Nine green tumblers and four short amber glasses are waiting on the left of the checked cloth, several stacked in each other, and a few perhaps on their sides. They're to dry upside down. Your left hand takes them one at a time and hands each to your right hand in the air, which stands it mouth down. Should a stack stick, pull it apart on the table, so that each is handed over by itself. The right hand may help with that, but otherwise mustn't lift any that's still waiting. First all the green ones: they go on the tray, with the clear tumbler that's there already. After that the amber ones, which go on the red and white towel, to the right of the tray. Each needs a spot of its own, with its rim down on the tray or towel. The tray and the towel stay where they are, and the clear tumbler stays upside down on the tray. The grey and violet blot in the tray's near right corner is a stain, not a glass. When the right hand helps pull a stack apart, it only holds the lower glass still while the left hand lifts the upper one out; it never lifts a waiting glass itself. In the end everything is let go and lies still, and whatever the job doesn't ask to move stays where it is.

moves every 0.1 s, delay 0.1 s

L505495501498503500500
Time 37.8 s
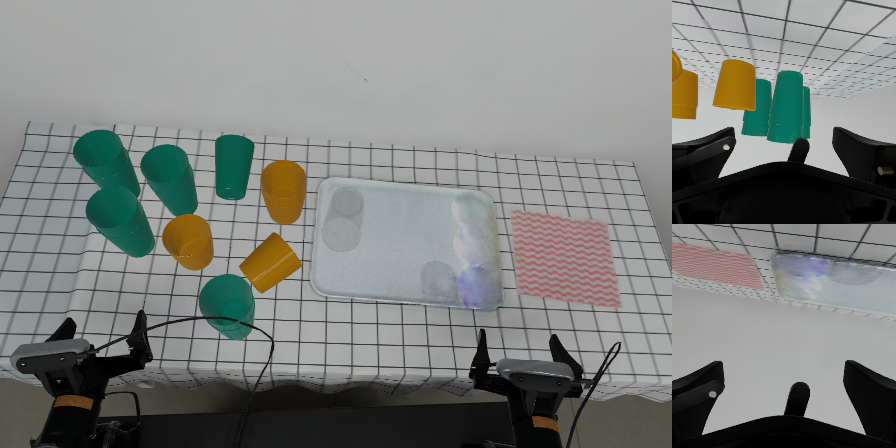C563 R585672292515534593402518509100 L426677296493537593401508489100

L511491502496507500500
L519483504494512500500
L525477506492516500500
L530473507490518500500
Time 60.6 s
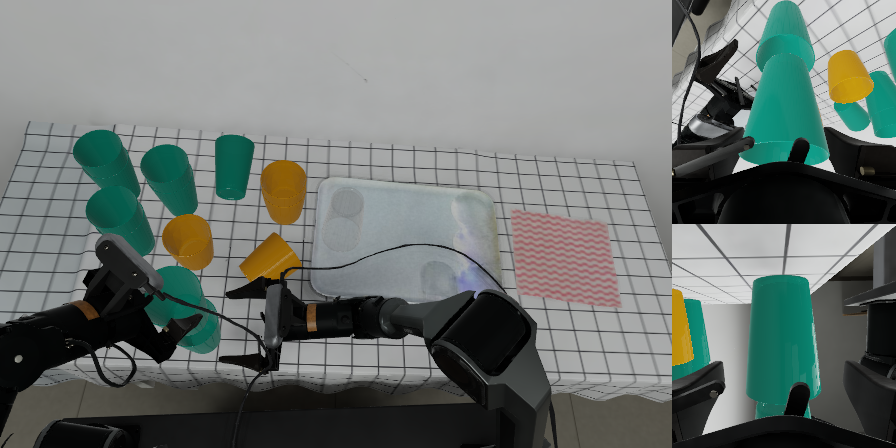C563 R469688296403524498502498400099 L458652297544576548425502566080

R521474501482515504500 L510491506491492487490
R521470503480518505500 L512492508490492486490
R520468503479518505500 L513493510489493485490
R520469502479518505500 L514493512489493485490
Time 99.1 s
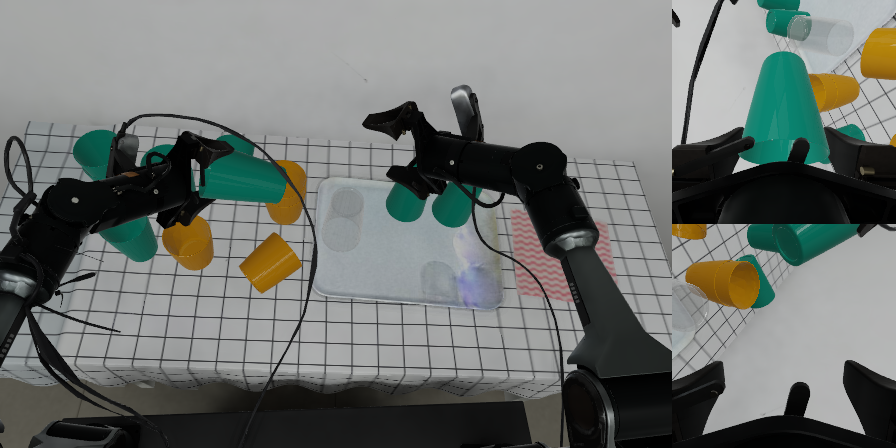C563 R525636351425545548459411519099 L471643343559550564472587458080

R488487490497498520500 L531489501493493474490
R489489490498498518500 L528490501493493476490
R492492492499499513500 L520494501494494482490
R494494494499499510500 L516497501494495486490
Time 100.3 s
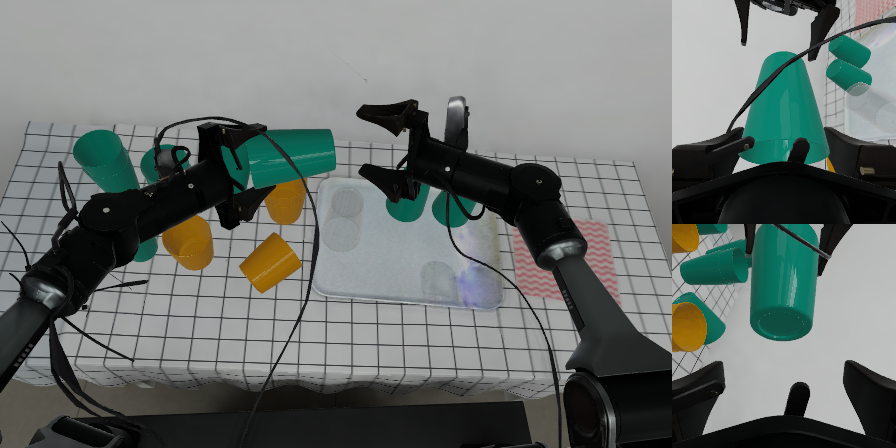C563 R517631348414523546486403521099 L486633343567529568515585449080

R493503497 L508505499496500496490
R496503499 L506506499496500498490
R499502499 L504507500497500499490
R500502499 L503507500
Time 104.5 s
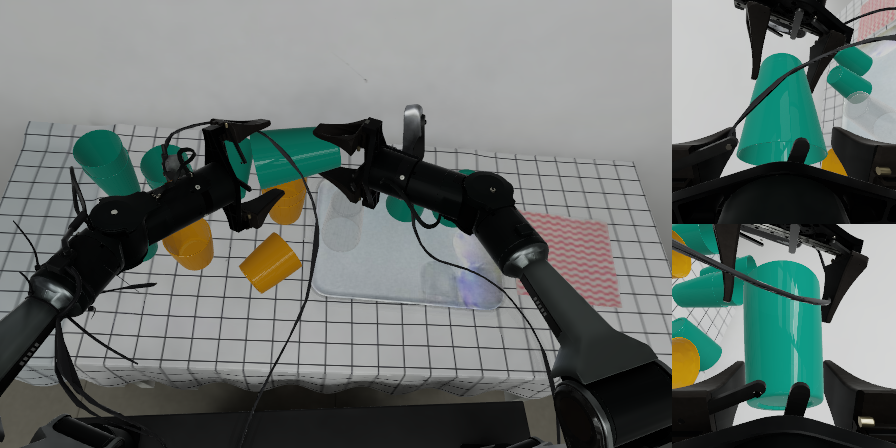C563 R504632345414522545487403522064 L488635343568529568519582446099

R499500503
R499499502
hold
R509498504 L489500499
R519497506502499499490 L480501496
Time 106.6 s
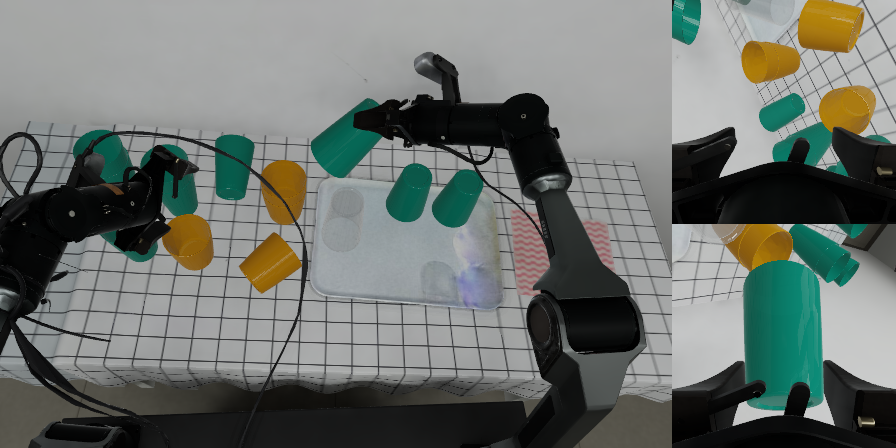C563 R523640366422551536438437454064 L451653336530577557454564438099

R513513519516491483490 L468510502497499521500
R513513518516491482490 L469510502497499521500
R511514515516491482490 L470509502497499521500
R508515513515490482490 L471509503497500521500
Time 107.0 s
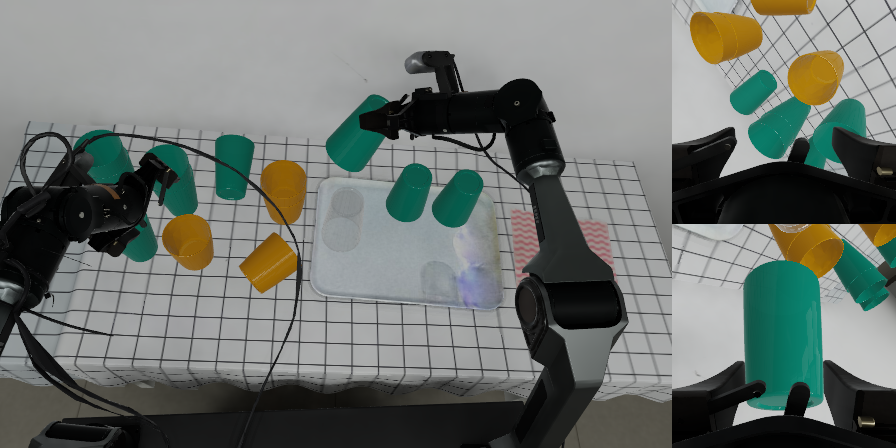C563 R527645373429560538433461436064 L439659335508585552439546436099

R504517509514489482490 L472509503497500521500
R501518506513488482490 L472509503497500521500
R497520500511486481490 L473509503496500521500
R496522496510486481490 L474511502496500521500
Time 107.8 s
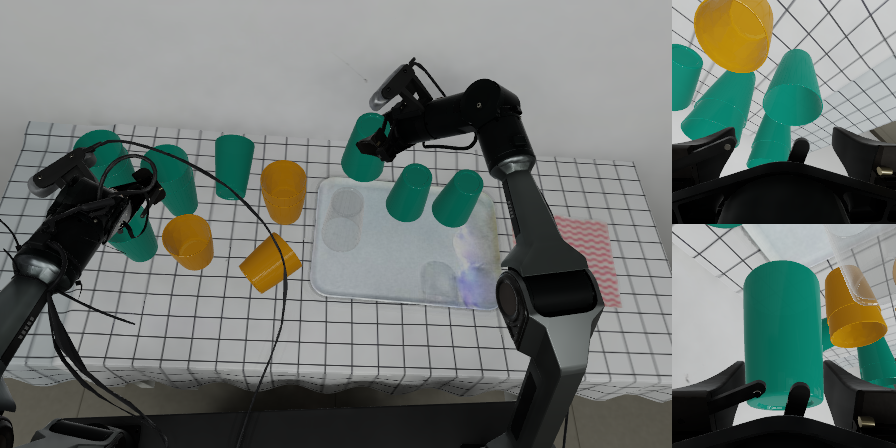C563 R526658373444575534447498415064 L425666336473585544424509436099

R503520500 L494509503500500507500
R503518501 L496510503500500506500
R503512501 L498508504500501505500
R502506501 L499507505501501503500
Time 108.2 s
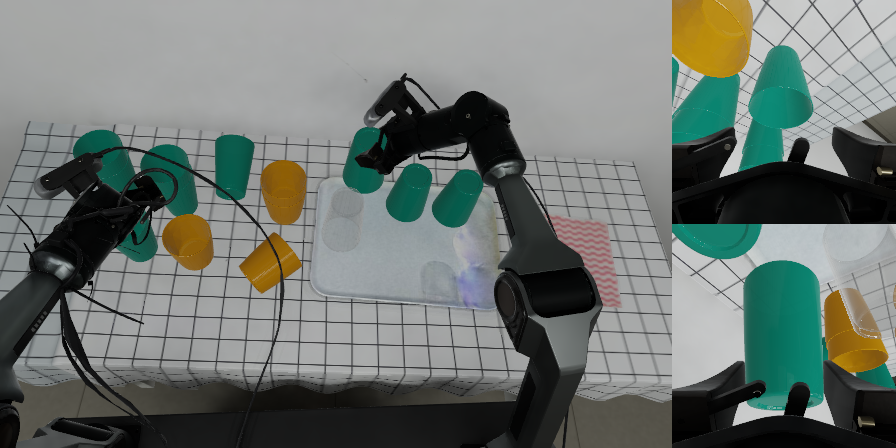C563 R527666372446578532448499414064 L422670336465584542423500436099

R501503501 L499507506
R501501500 L500507506
R500501500 L500508506503500500500
R500501500 L500508506503500500500
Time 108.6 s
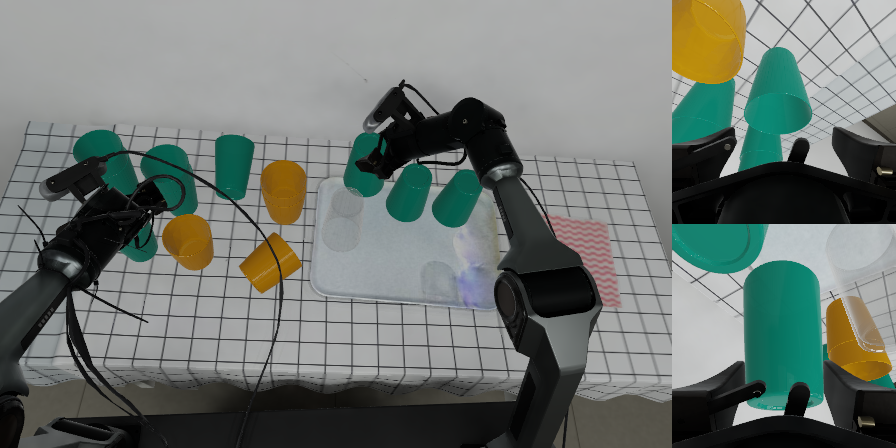C563 R527669372447578532448500414064 L422673336463583541423498436099

R501499500 L500506506503500499500
R500497500 L501503506
R501495500 L501501506
R501494500 L500500505
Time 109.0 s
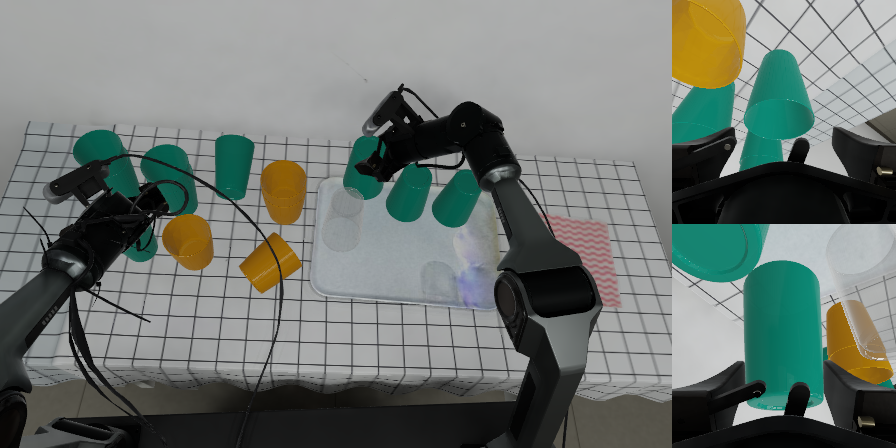C563 R527670372447578532449500414064 L422675336464583542423498436099

R501494500 L500500505
R500494500 L500500504
R501494500 L500499504
R501493500 L500499504
R501494500 L500499505
R500494500 L500499505
R501494500 L500499504
R501494500 L500499505
R501494500 L500499505
R501493500 L500499505
R501493500 L500499505
R500495501 L500499505
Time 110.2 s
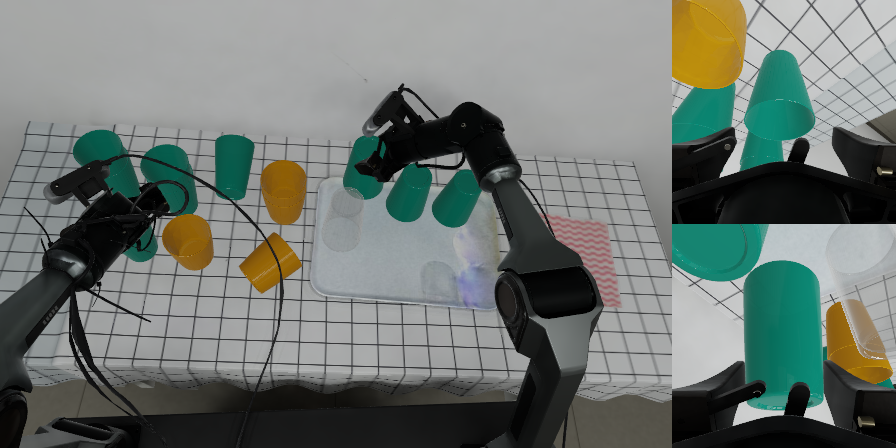C563 R527670372446578532449500414064 L422675336464583542423499436099

R500496501 L500499504
R501497501 L500499502
R501496501
R501496501
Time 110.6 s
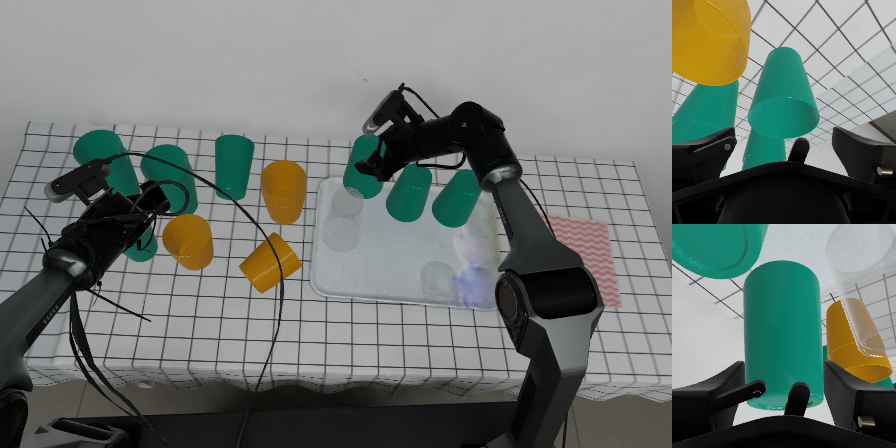C563 R527669372446578532449500414064 L422675337464583543423500436099

R500497500
R500496500
R501496501
R501497501
R501496500
R500496500
R503509499501500502490 L499510501
R505521498 L498520502
R506530497 L497527503
R508532499501501502490 L497530504
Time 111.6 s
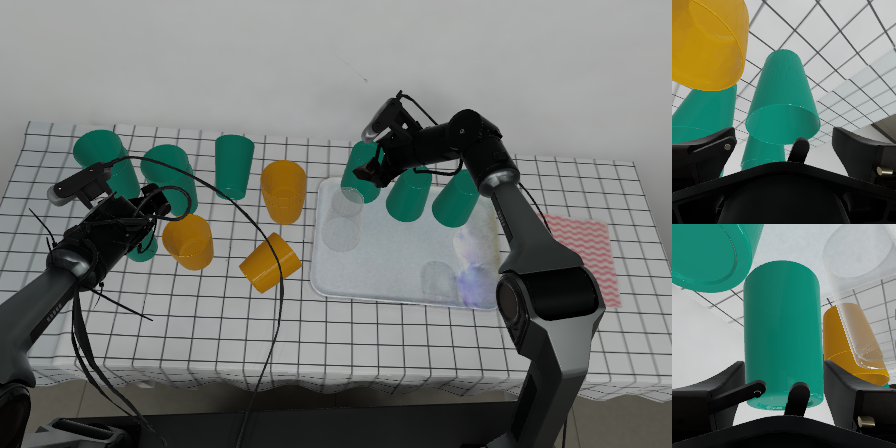C563 R527676370445577531450499414064 L422680338464583543423500436099

R508526501502502502490 L497525504
R507521502 L498520504
R506516502 L498513503
R505512502 L499509502500500501500
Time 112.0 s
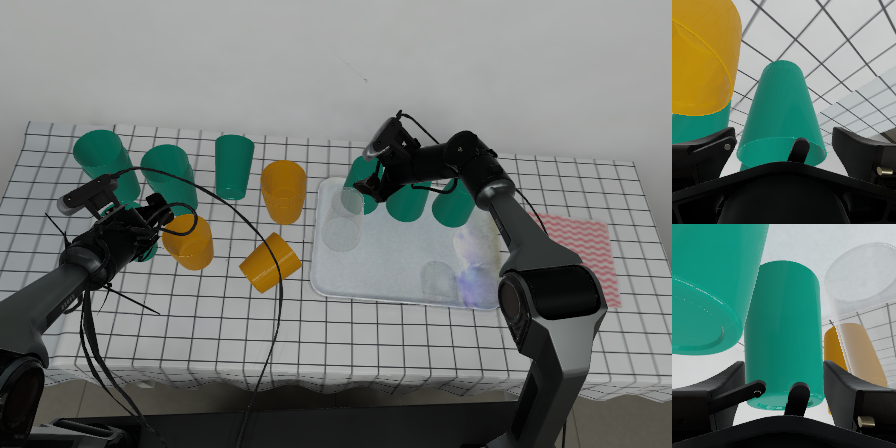C563 R528683369444576533449500414064 L421686338464583543423500436099

R505508502500501500521 L499505501500500501460
R505506502499501500521 L499503500500500501460
R504506501499501500517 L500501500500500500460
R504506501 L500501499500500500460
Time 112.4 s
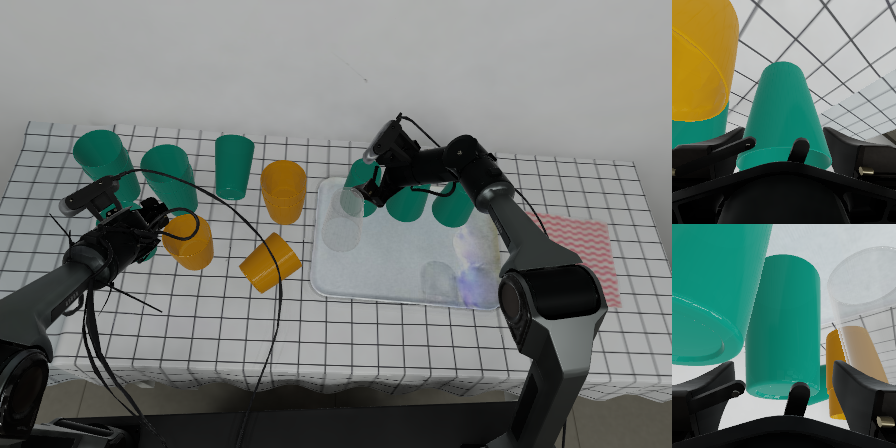C563 R528684369444575534449501414083 L420688339463582544423500436078

R504506501 L500501499499500500460
R504506500 L501501499499500500460
R504506500
R505495499 L501493500
R505484498497500499500 L500484500
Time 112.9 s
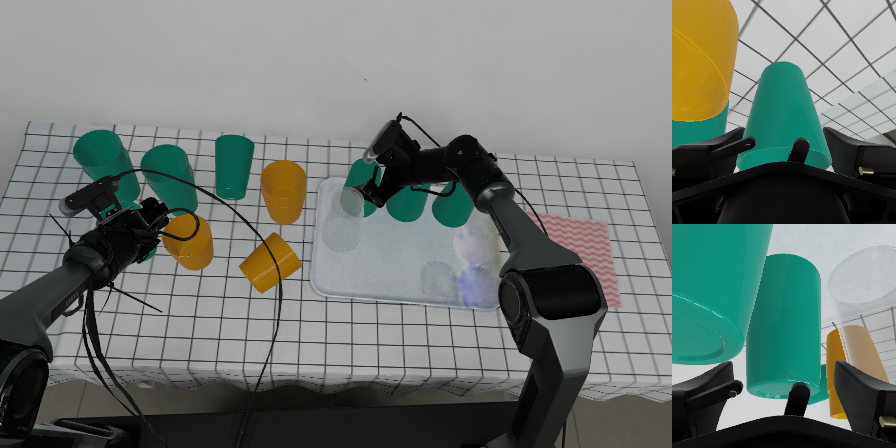C563 R528683370443575534449501414084 L420688339463582544423500437078

R506470497495502502500 L500477497499499497490
R507459495494504504500 L499471494500499494490
R507464494491508508500 L499473480499498490490
R507472493488510511500 L500477468498498487490
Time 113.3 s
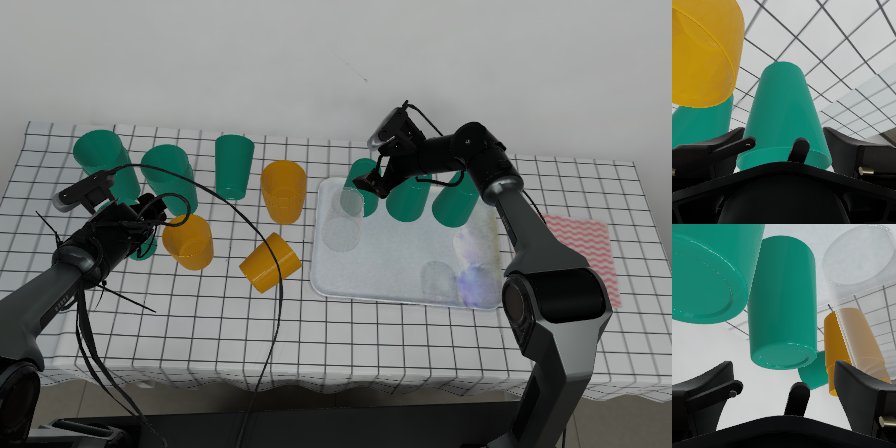C563 R528675369442575533447496415084 L421683338467584543423502436078

R506484494490508509500 L501484472497498489490
R504486494489508510500 L508490468497499488490
R503484493488509511500 L514491464497499486490
R503485493489508510500 L514492468498499487490
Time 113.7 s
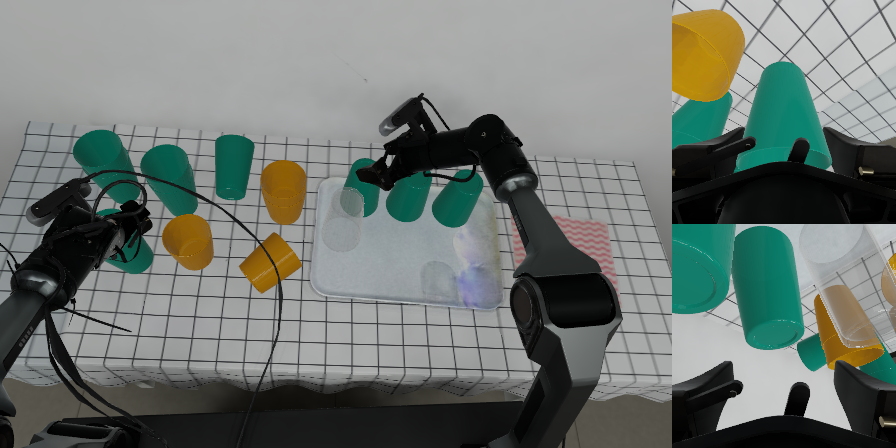C563 R529669368438572531440481422084 L421678328477589540426510434078

R503483491488509512516 L521491469499500485490
R503482490487511513516 L527490469499501483490
R503487491489508510508 L522492478500501486490
R503488490487509511500 L527491483501501485490
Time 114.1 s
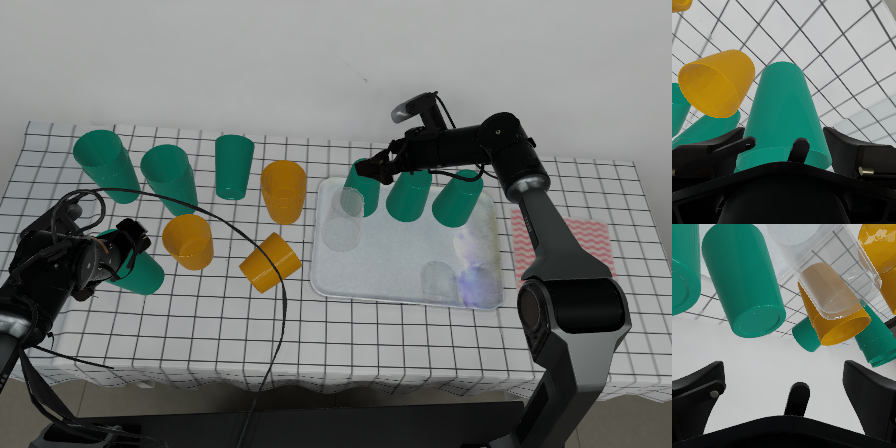C563 R529663366432566531435463433099 L428675317494592538430523433078

R503488488486509513500 L531488485502502483490
R503485486483511515500 L537484488504502480490
R503483486482512516500 L541482492505502479490
R502482485482512516500 L542481499506501479490
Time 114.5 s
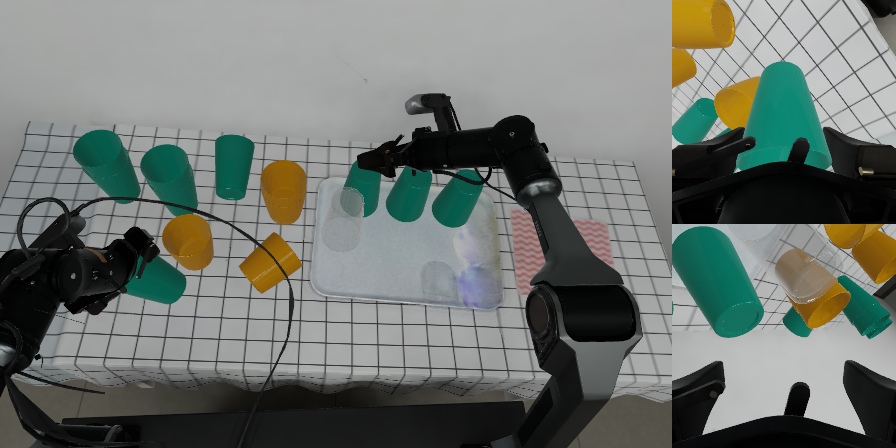C563 R530659363426560530435445448099 L437671314511591540435537434078

R501482485482512516500 L541479504506501479490
R500482485482512516500 L542477509507502478490
R500481485482512516500 L542473514508502478490
R500481484482511516500 L542469520509501479490
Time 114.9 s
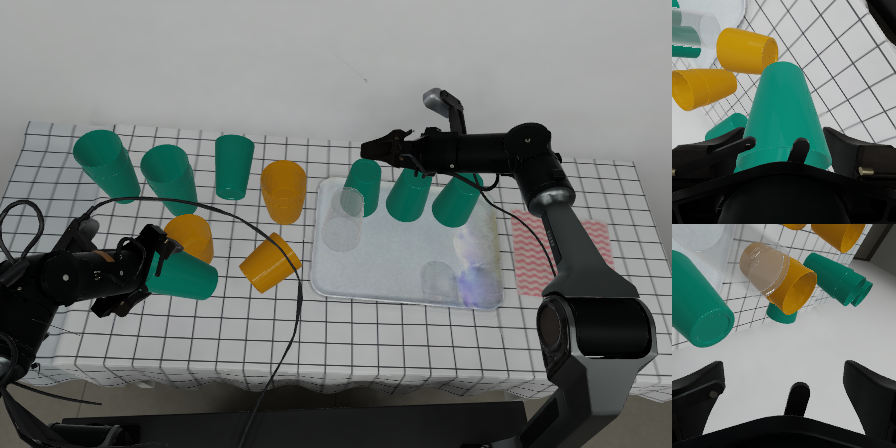C563 R529653360421553531439429466099 L447668314528586543445551434078

R499482484482510516500 L541467525510500479490
R500488488487507511500 L529476520508500485490
R500488488487507511500 L528476520507500485490
R500487486486507512500 L531474522507500484490
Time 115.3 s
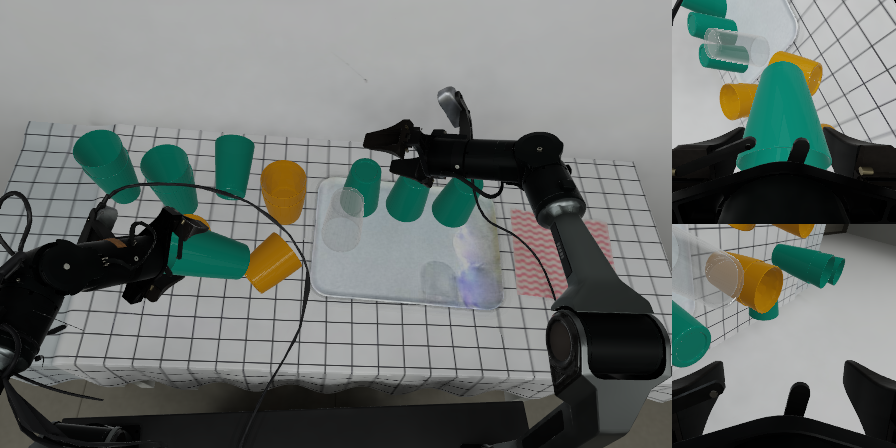C563 R528647356417545533449415486099 L459661319545575548458565437078

R501489488488506510500 L527477519506500486490
R500489488487506511500 L528474520507500485490
R499488486486506512500 L531472522507500483490
R499490487488505511500 L527475519507500486490
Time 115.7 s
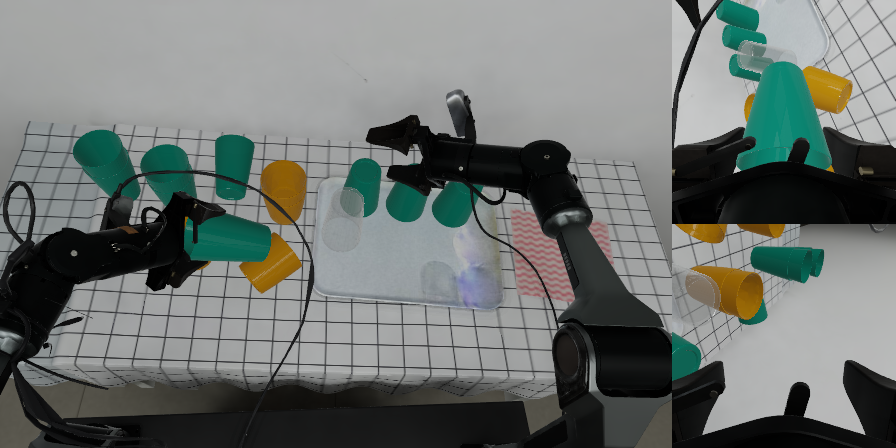C563 R527643352415539535459409501099 L468656325556566551470573439078

R499489487487505511500 L529473520507500485490
R498489486486506512500 L532471522507499484490
R499491488488505511500 L528473519506500486490
R497491488487505512500 L529471520506499485490
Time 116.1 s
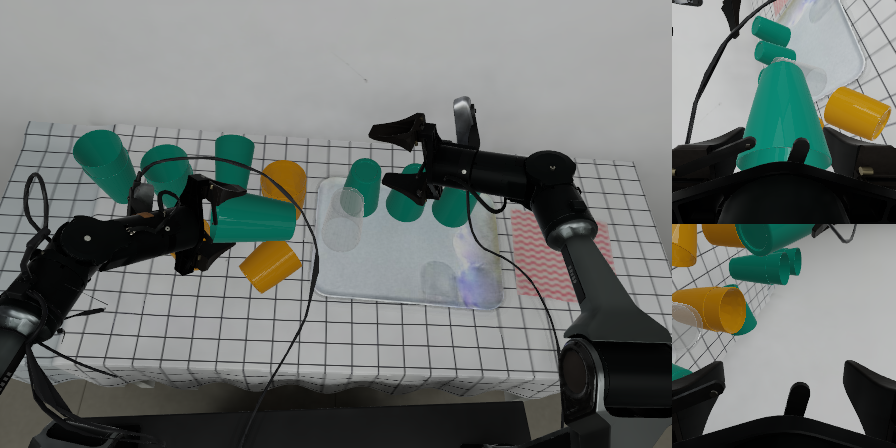C563 R526640349413533536471406515099 L477651330564555554483579441078

R496492489487505512500 L529470519506499485490
R496493490488505511500 L527471518505499486490
R495495493489505510500 L524473516505499487490
R494497495490504508500 L522475513505499488490
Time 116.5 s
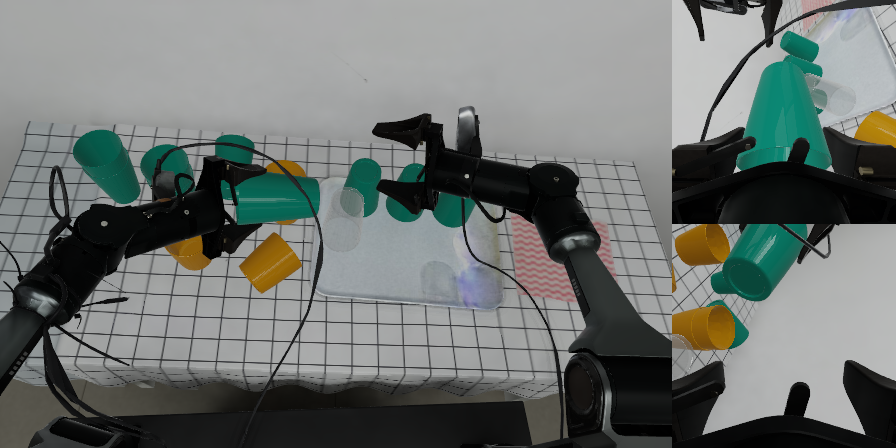C563 R525637346412527538483405528099 L485645336570544557495582443078

R494498495491503507500 L519477511504499490490
R495498495492503506500 L516479510504499491490
R497499496494502505500 L512481507504500493490
R495500496496501503500 L511483506504500494490
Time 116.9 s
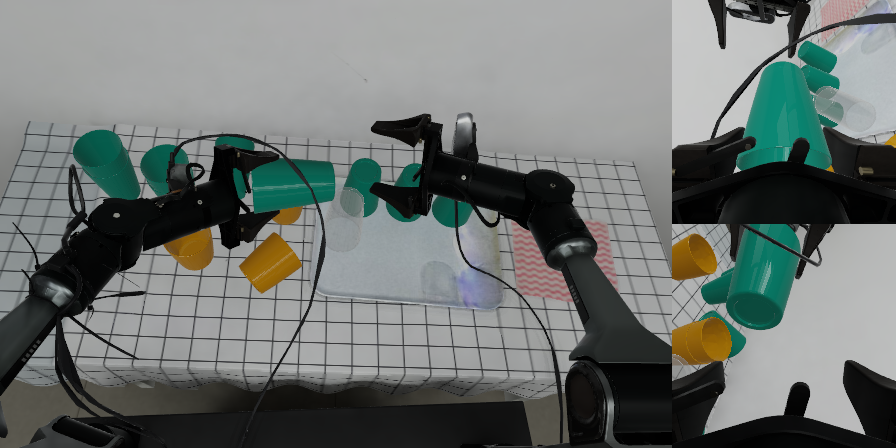C563 R523636345411524539490407535099 L489643338572538558502583444078

R493501496497500502500 L511483505503500495490
R491501496 L511483505503500495490
R491501496 L511483505503500495490
R491501496 L511483505503500494490
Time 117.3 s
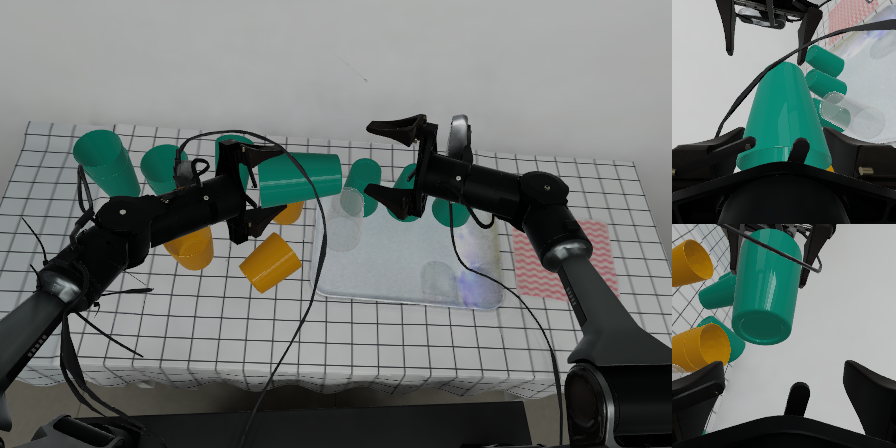C563 R521636345411523539492407536099 L491641340573535559506583444078

R494501497 L509485504503501495490
R496501497 L507486503503501496490
R499501498 L505487502503501497490
R499501498 L505488500503501498490
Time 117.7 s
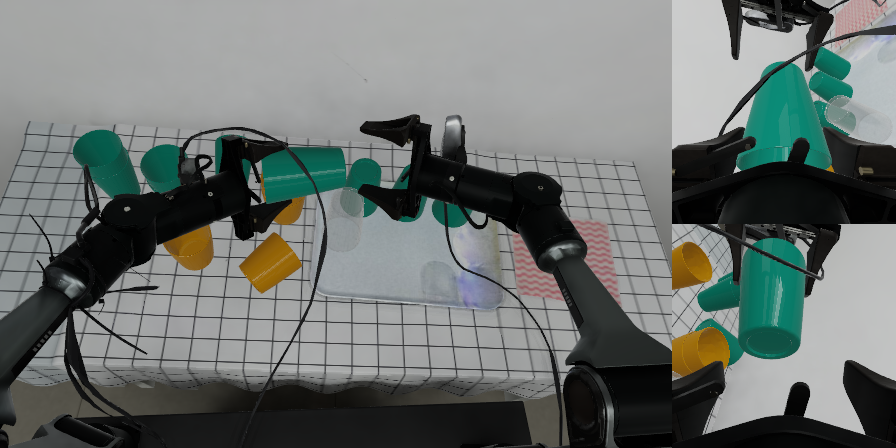C563 R519636345411523539492407536099 L492640341573533560509583444078

R499501497 L505488500503501498490
R499501497 L505488500503501498490
R500501498 L504488500503501498490
R500501498 L504488500503501498490
R500501498 L504488500503501498490
R500501498 L504488500503501498490
R500501498 L504488500503501498490
R500500498 L504489500502501498490
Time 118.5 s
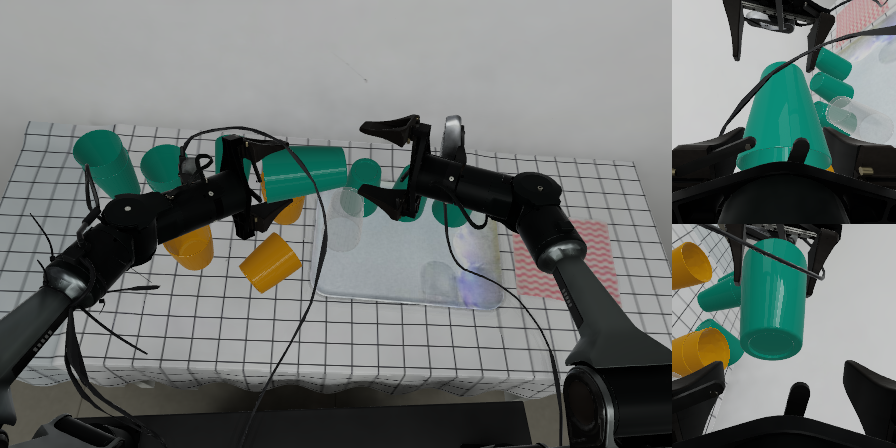C563 R519636345411523539492407537099 L493639341573532560509583445078

R500500498 L503492500
R499500498 L502496500
L501498499
L501498499
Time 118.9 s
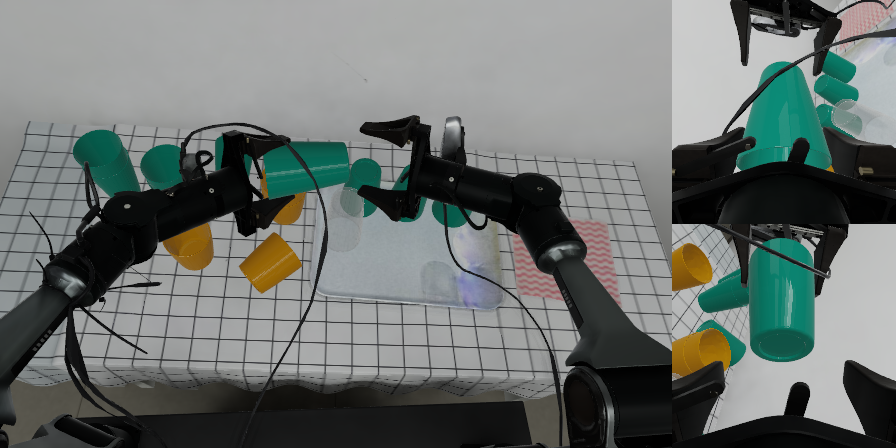C563 R519636344411523539492408538099 L493637341573531561510584446078

L501498499
L501498499
L501498499
L501498499
L501498499
L501498499
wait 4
R488500499
R477501499500498501500
R471501499500498501494
R471502502500500501494
R478503505500501500490
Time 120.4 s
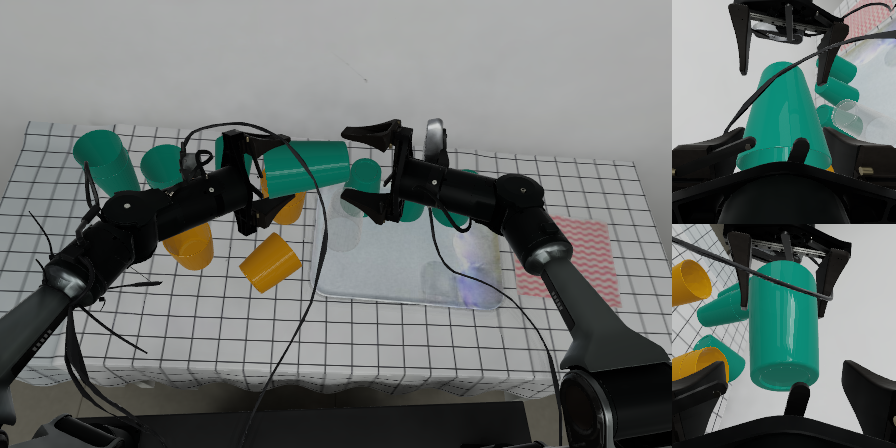C563 R510636341409522536493408538094 L493637341573530561510584446078

R485502506500502499493
R493502507501502499460
R497502508500502499460
R499502508500502499460
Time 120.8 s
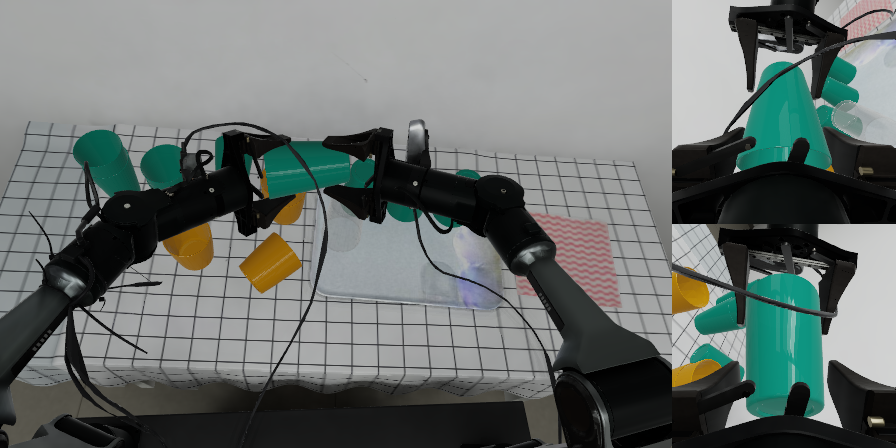C563 R506636341409522536493408538065 L493637341574530560510584446078

R500502508500502499460
R500502508500502499460
R500502508500502499460
R500502508
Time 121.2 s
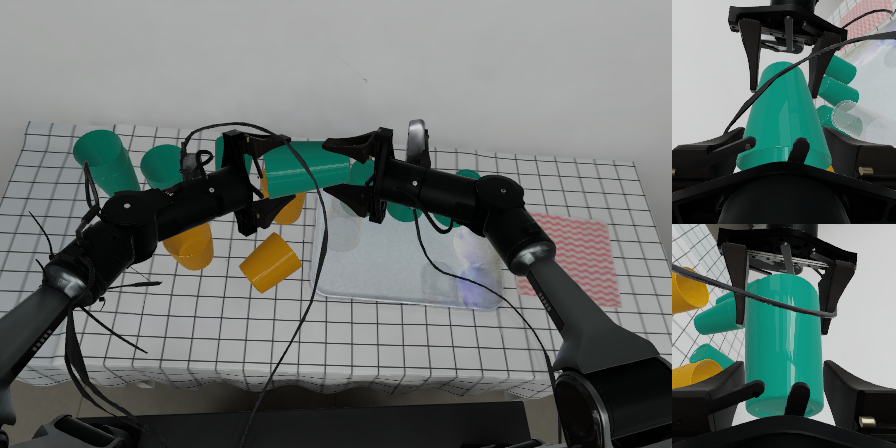C563 R506636341409522536493408538065 L493637341574530560510584446078

R500502508
R500502507 L501501499501500500523
R501502505 L501501499500500500523
R501502504 L502501499500501500518
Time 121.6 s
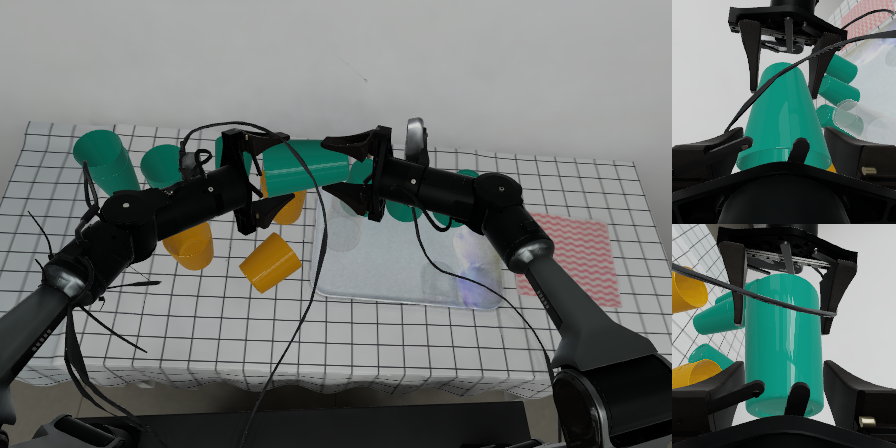C563 R506637343410523537492408538065 L494637341574530561510584446097

hold
R500498499
R500498499 L499502500
R500498499 L499502501
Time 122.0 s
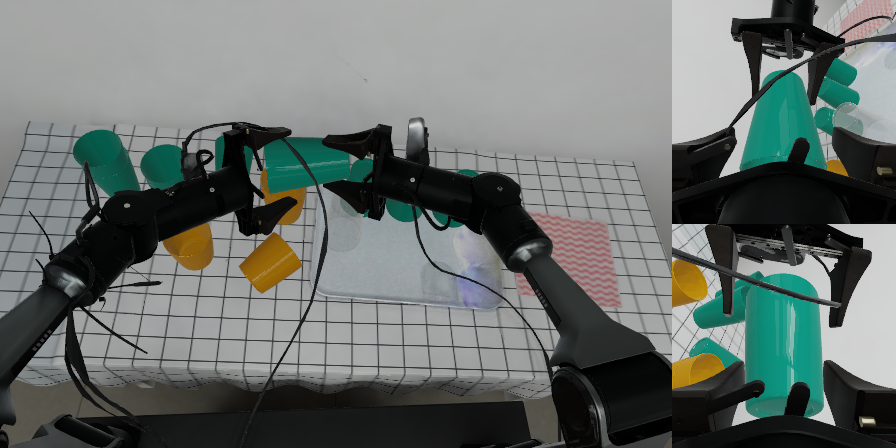C563 R506637344410523538492408539065 L494636341574530560510584446099

R511498501 L487502498
R521498503501499499490 L476502496
R531500504504499493490 L472506496502500507500
R536502503506500486490 L474511497505502514500
R539505499507500481490 L475516500506502520500
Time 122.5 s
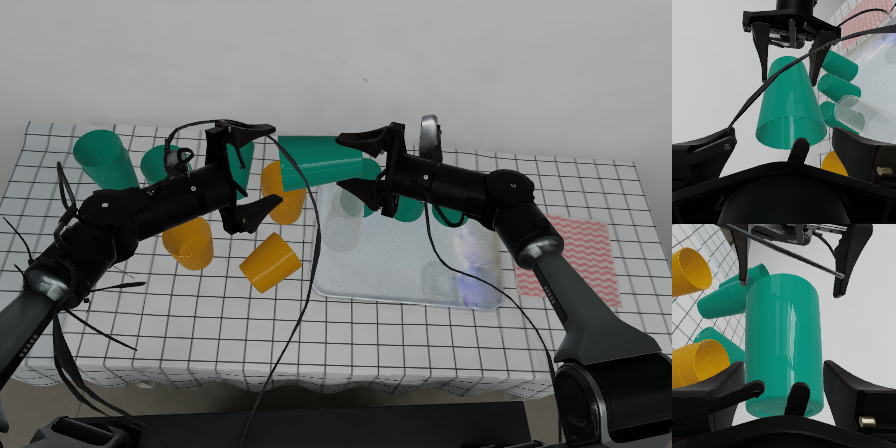C563 R514639346413529539487408537065 L487636341573531561506586449099

R541506496508500479490 L475518503506503522500
R542506494508500478490 L474518507506503524500
R542508493507500477490 L474517509506503524500
R543509493507501477490 L474519511505502524500
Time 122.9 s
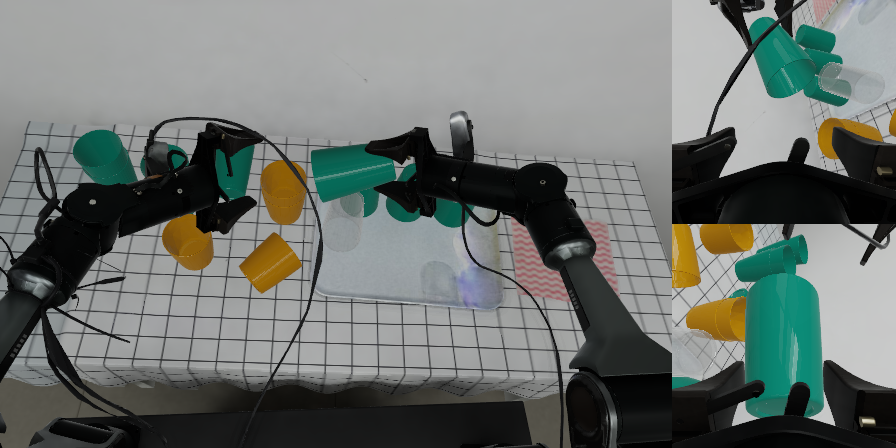C563 R526642346421544542467411532065 L481639341568541560485589456099

R543509493506501477490 L473521512504502524500
R544509494506501477490 L472522513504502525500
R544509494506501476490 L471522513504502525500
R545509494506501476490 L470521513503502525500
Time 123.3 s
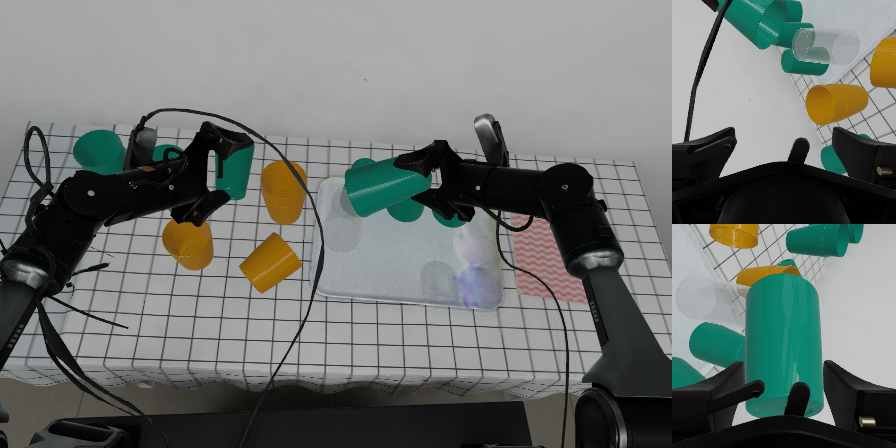C563 R540647344435561545445421527065 L473644344559554561460584464099

R545508495506501476490 L469520514503502525500
R545507496505501476490 L468519514503503524500
R546507497505501476490 L468518514503503524500
R547506498506501475490 L467517514503503525500
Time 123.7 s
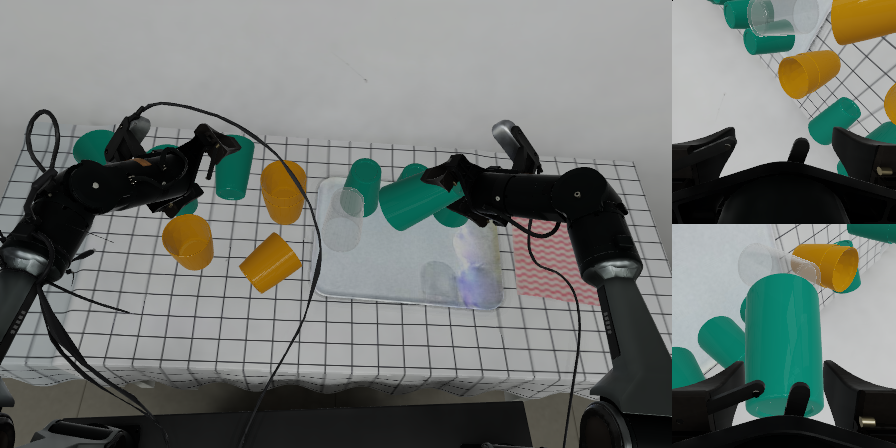C563 R553651342452574548427437525065 L465648348546564561438573470099

R547505499506501475490 L467516514503503525500
R548504501506501474490 L466514515503504526500
R548505502506501474490 L466513516503504525500
R548505503506501474490 L466512516503505526500
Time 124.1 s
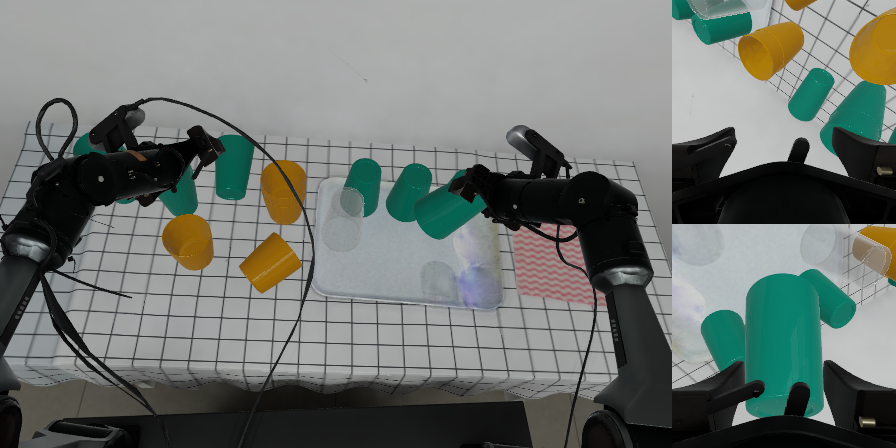C563 R569654342476583550411461523065 L454652352529572563418552478099

R547505503506501475490 L466512516503505525500
R544507504505500475490 L468511517502505525500
R541508505505499474490 L469510517502505525500
R531512505505498477490 L472510517502506525500
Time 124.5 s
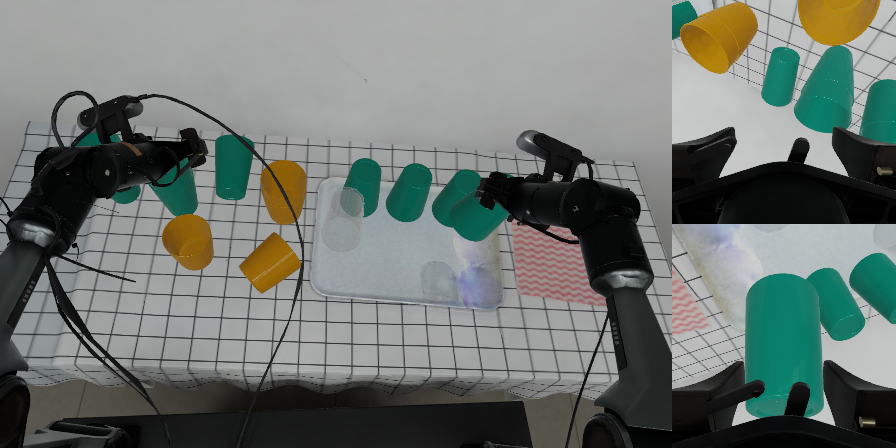C563 R582657343498584553404485521065 L445655357513576563406529484099

R521517505504498481490 L475510517502507525500
R511520504503498488490 L482512515501507520500
R505520504502499494490 L490512513501506515500
R503519503501500497490 L496512510501505511500
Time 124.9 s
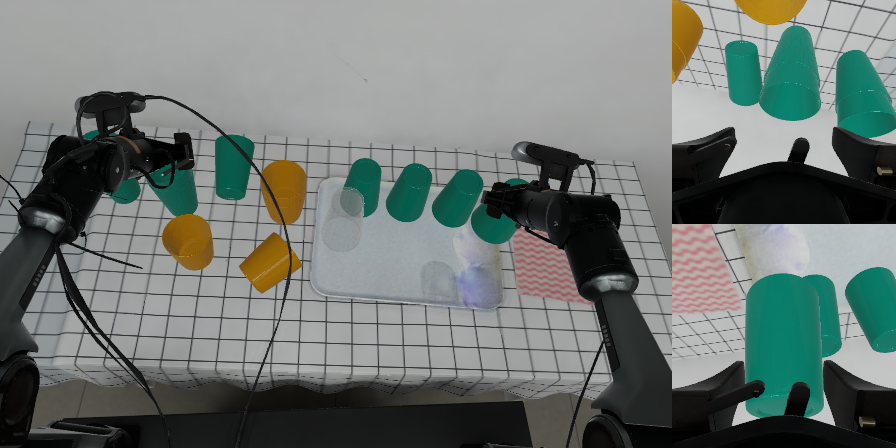C563 R587662344510582556402499519065 L438659360500578562401507490099

R502514502 L498508508502504507500
R502511501 L499509507502502504500
R502509501 L500512506
R502508500 L501515506
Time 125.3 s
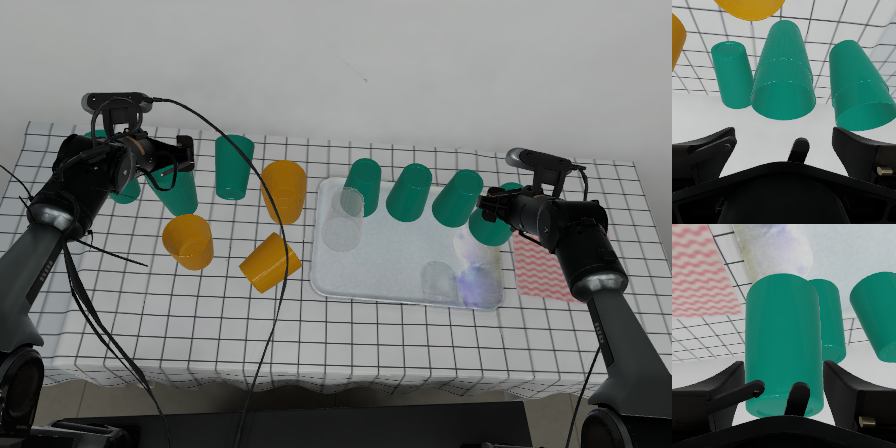C563 R587665345511582556402500519065 L437660361497577564400502493099

R502508500 L501517505
R502508500 L501516505
R502509500 L501515505
R502507500 L501512504
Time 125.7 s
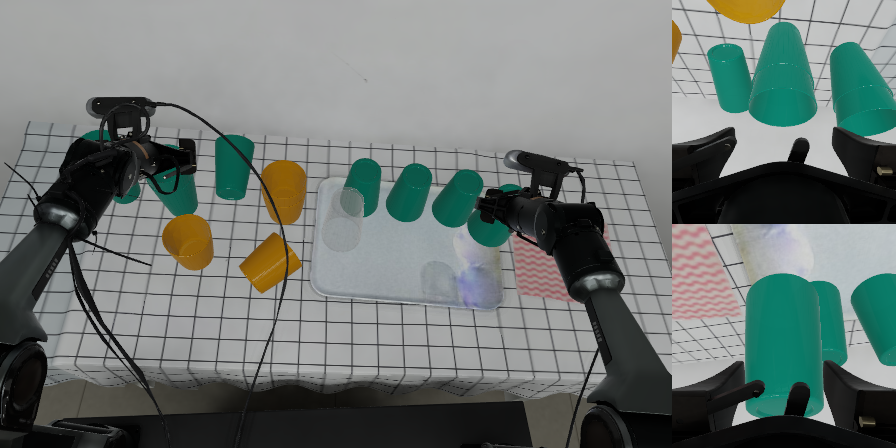C563 R587667345511582556402500520065 L437663362497577563400501493099

R502505499 L501510503
R502504499 L501508503
R502503499 L501507502
R502503499 L501507502
